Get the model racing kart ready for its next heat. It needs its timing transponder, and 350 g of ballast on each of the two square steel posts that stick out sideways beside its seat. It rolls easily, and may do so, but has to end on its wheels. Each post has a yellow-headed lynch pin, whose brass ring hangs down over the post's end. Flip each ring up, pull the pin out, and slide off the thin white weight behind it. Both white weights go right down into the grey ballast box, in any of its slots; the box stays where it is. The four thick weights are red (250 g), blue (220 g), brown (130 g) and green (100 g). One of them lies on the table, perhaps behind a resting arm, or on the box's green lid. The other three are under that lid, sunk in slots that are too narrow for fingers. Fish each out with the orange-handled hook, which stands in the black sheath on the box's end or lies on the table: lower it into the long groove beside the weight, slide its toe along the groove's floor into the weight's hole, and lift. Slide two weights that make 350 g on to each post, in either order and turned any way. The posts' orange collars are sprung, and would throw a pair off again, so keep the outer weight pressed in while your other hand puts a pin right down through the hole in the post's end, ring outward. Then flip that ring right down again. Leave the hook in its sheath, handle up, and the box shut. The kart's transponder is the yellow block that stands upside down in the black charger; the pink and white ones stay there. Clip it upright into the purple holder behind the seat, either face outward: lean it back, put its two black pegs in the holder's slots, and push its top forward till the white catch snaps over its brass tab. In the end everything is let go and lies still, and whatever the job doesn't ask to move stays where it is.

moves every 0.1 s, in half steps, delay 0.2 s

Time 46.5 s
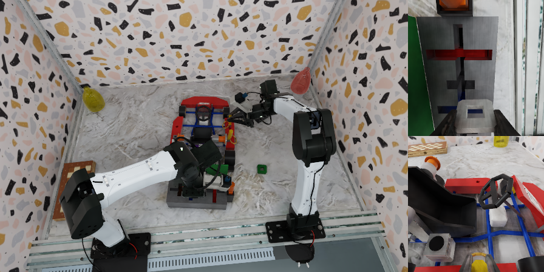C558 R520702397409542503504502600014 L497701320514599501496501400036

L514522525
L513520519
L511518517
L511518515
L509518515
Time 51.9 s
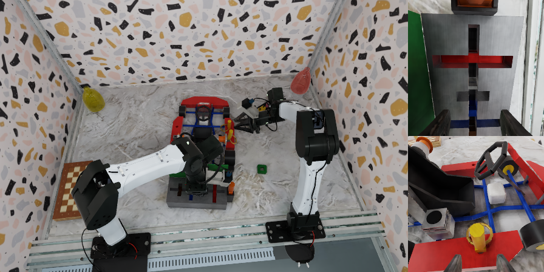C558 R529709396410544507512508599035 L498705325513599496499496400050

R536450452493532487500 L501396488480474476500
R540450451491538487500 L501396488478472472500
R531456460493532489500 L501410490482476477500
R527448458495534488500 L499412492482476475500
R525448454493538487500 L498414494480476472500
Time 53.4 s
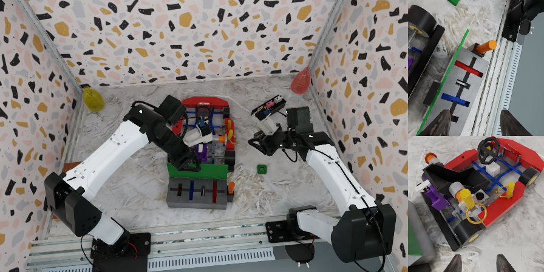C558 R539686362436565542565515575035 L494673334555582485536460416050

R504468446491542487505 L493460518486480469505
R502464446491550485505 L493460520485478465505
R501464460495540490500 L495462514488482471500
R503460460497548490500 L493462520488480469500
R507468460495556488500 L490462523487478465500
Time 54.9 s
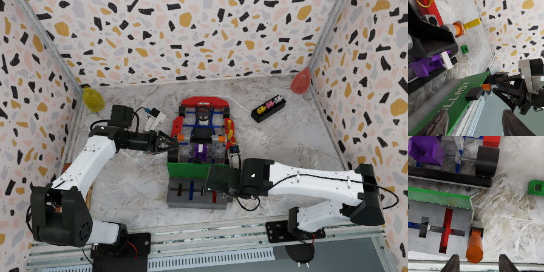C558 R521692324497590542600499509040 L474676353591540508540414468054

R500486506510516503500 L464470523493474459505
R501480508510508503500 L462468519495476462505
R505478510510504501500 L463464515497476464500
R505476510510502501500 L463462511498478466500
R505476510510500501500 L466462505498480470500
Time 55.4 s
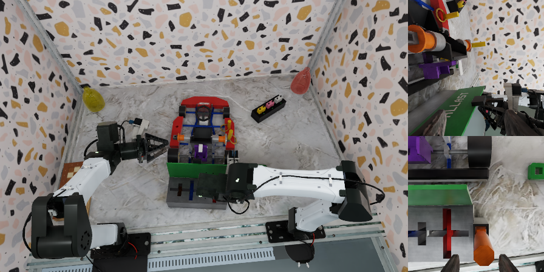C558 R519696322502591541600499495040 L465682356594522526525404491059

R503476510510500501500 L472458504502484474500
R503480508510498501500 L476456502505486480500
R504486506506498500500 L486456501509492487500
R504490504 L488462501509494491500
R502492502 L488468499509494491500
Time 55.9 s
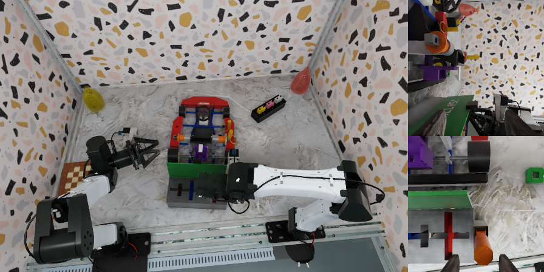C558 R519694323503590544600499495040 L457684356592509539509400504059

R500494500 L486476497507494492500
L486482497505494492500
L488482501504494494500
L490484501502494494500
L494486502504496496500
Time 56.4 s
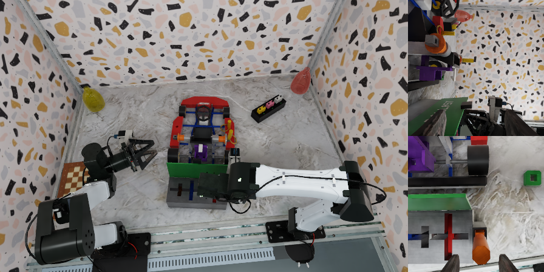C558 R520693323502589545600500495040 L455683355590505544502400506059

L496486504504498498500
L498484506506498498500
L497484508506498500500
L500486506508500501500
L500486506508500501500
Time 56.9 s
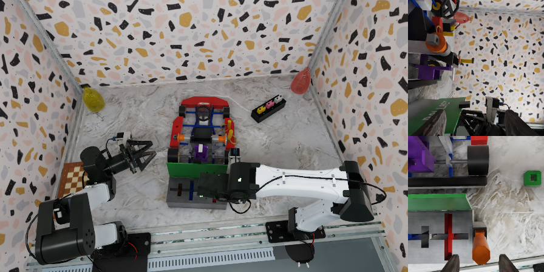C558 R520693323502589545600500495040 L454683355589503545500400508059

L500486506506500500500
L500488506
L500490506
L500490506
L500492504
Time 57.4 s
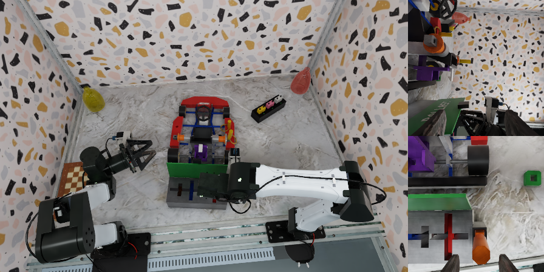C558 R520693323502589545600500495040 L454683355589503546500400506059

L500496502
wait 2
R498510502
R496518504500500502500
R500534504
R506550502
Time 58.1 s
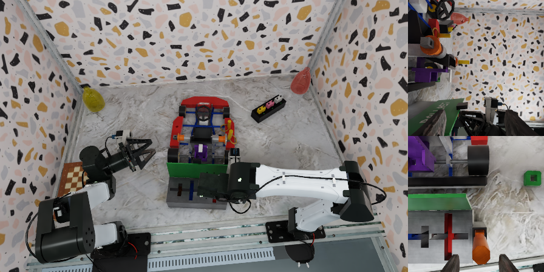C558 R520693323502589545600500495040 L453681355589502546500400505059

R510550501
R506540502
R502528502500502500500
R504524502
R506520500
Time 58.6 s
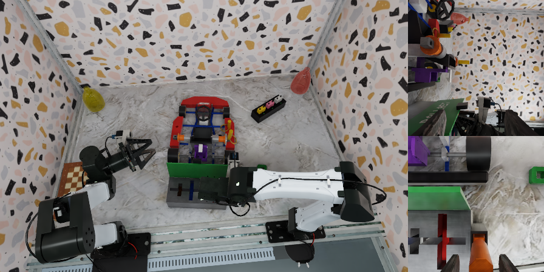C558 R520700324502589545600500496040 L453681355589502546500400505059

R510518501
R510514501500502496491
R510514501500502496491
R510514501498502496482
R510514501498502496482
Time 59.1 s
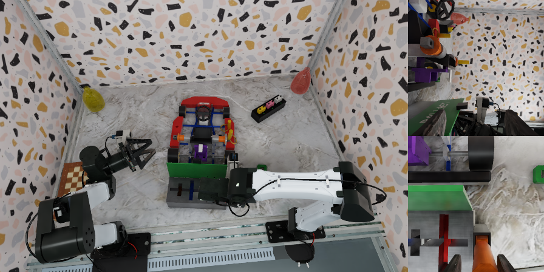C558 R519701324501589546600501496034 L453681355589502546500400505059

R508510501500502496484
R504508500500500498487
R504508500500500498492
R504508500500500498492
R508496499500500496492
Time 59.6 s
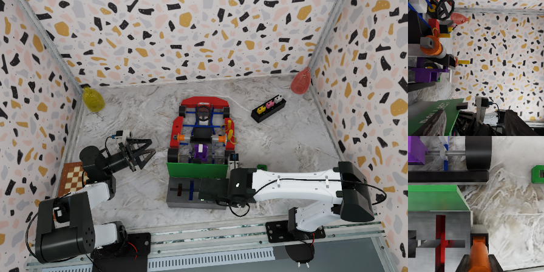C558 R520701324502589546600500496019 L453681355589502546500400505059

R510484499500500494490
R512458497501500492490
R510434499500500494490
R506404498
R502390500500498496490
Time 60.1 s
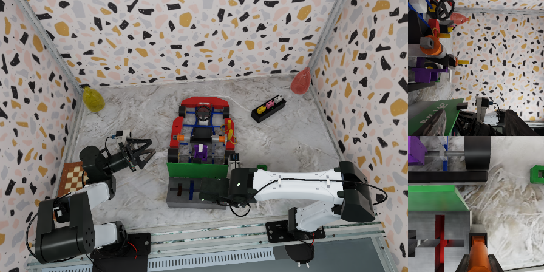C558 R520701324502589546600500496019 L453681355589502546500400505059

R490396499500486498490
R480408499500476496490
R466434500500462496490
R450452498500454498490
R444468498500446498490
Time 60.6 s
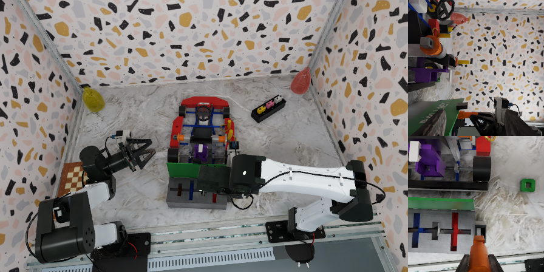C558 R518682324500589546600500502019 L453681355589502546500400505059

R438474497500442500490
R432474501500440504490
R428472503500440506490
R426472503499440508490
R422474502499438508490
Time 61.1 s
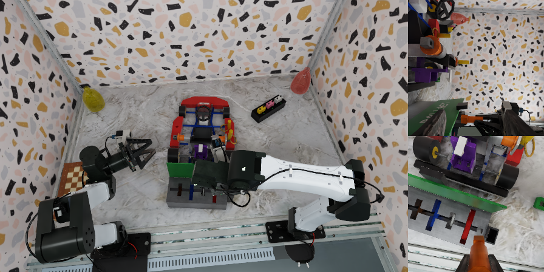C558 R511680324489590543595496532019 L453681355589502546500400505059

R422476500501438510490
R422478500501438512490
R420478500501436512490
R420480500501436512490
R420484500501436512490
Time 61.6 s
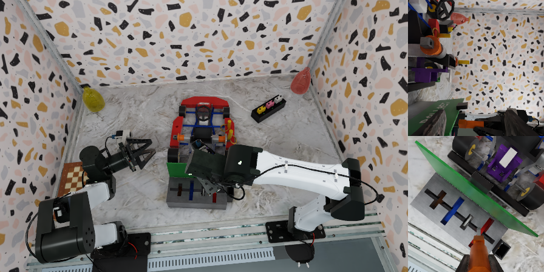C558 R502680325478591536581496558019 L453681355589502546500400505059

R418480498501436514490
R416478496501436516490
R416476496501436516490
R416478494501436518490
R418478494501438518490
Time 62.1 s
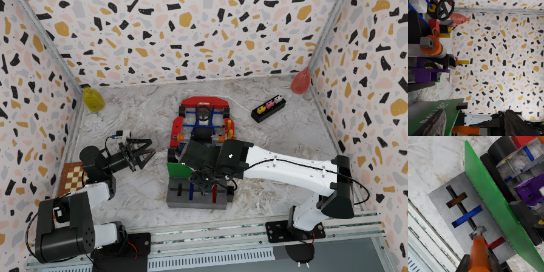C558 R492684326469592523554497584019 L453681355589502546500400505059

R432474493501452518490
R436472491501458518490
R440470492501462518490
R440472494501464516490
R446472496501470516490
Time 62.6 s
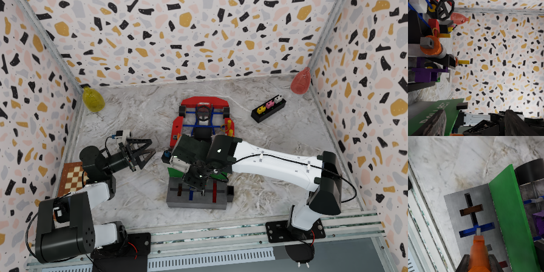C558 R485686326464592513530499595019 L453681355589502546500400505059

R444472496501474518490
R440472496499474520490
R436466495498476522490
R444466496498478522490
R454468495499482520490
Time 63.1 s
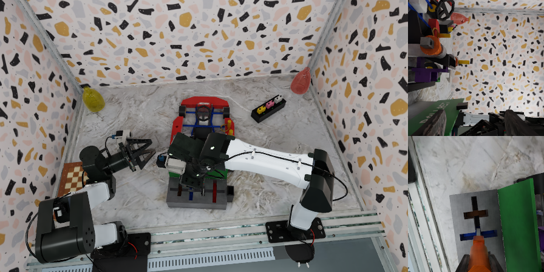C558 R481688325464593506515499599019 L453681355589502546500400505059

R460468495499484518490
R462468495499486516490
R462468495499490516490
R466468496499492516490
R468468496499492516490
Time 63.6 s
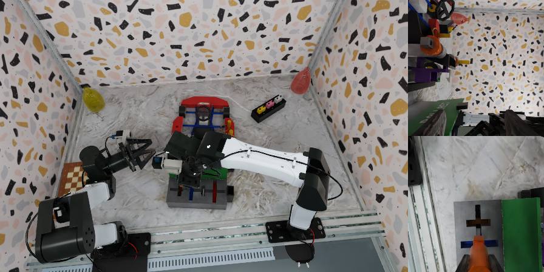C558 R478688325462592503508500600019 L453681355589502546500400505059

R468468496499494516490
R470468496499494516490
R472470496499494514490
R482482497497496510490
R490492497
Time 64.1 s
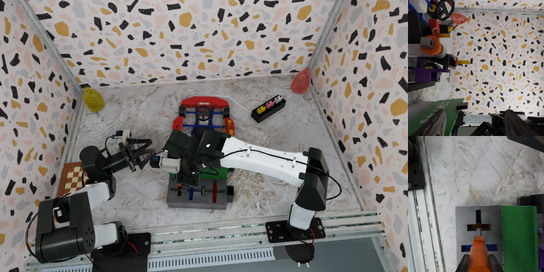C558 R476686325458591503506500600019 L453681355589502546500400505059

hold
hold
hold
hold
hold
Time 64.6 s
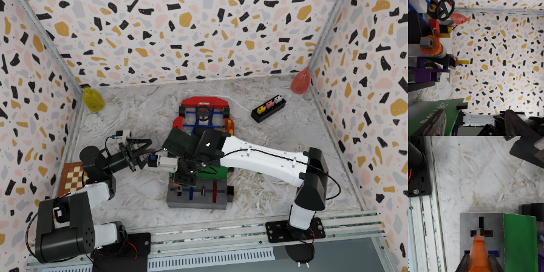C558 R474684324455589501504501600019 L453681355589502546500400505059

R508500505
R514500505
R520502505502500500490
R524502504
R530502500
R530494498
R528486498502500506490
R526486498502500506490
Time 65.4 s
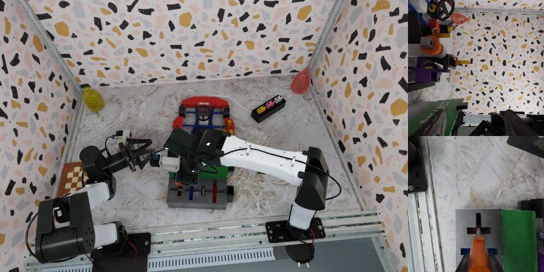C558 R476687326457590501505501600019 L453681355589502546500400505059

R522488498
R516490495
R512490495
R512492495
R512492495
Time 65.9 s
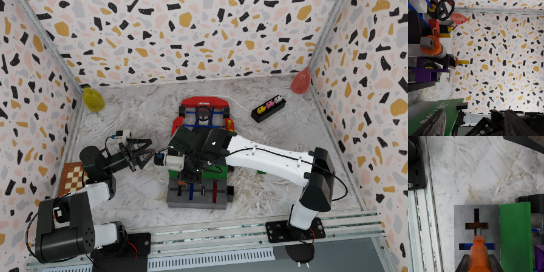C558 R478686326456590501505501600019 L453681355589502546500400505059

R513492493
R510490495
R506492496
R502498498
R502504500
R502504500
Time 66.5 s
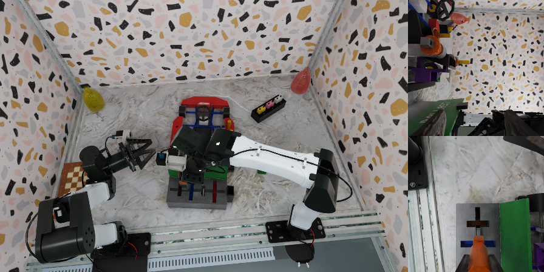C558 R479684326454589502505501600019 L453681355589502546500400505059

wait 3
R498504500
R498508502
R498512500
R498516500
R498516500
R498512502
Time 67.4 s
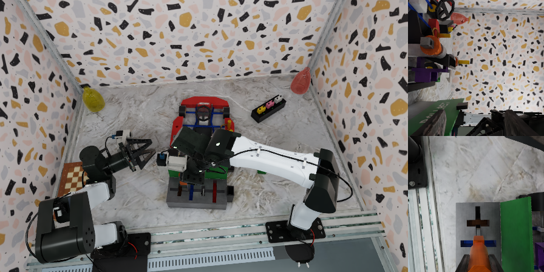C558 R480686326455589501505501600019 L453681355589502546500400505059

R496506502
R496502502
hold
hold
hold
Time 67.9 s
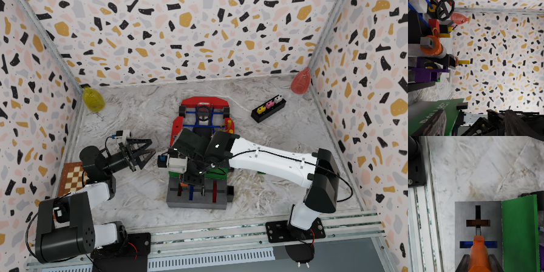C558 R480688326455589501505501600019 L453681355589502546500400505059

hold
R498510502500500502490
R496518502502500504490
R498532500
R500534502
R498528502500500504490
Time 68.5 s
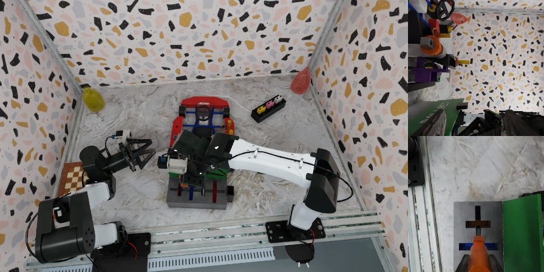C558 R480691326455589501505501600019 L453681355589502546500400505059

R498522502
R498510502
hold
R490500501
R486500501
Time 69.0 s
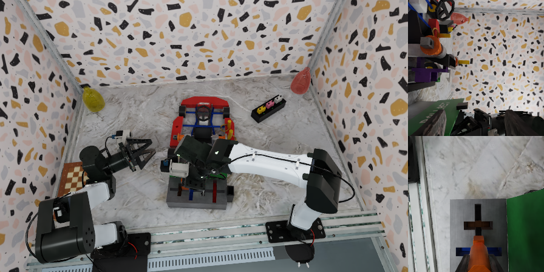C558 R480696326454589501505502600019 L453681355589502546500400505059

R476500500
R468500502
R464500503
R464502505
R474502504
R480502503
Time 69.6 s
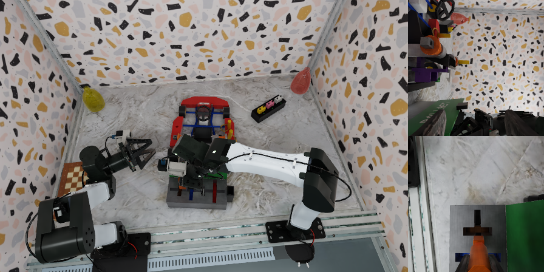C558 R477696326453588500504502600019 L453681355589502546500400505059

R488496501
R492488501500504496490
R494476502500504494490
R496466500500504494490
R498454500501504492490
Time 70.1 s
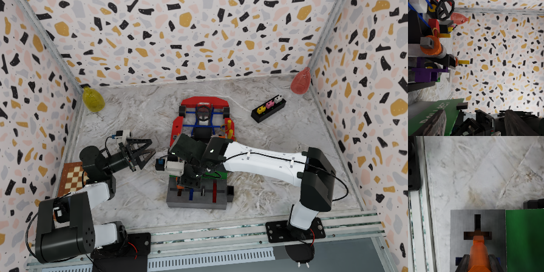C558 R476694326452588500504502600019 L453681355589502546500400505059

R500442500500504494490
R500434500501504492490
R502432500501504492490
R514432501499510492490
R528434502499516492490
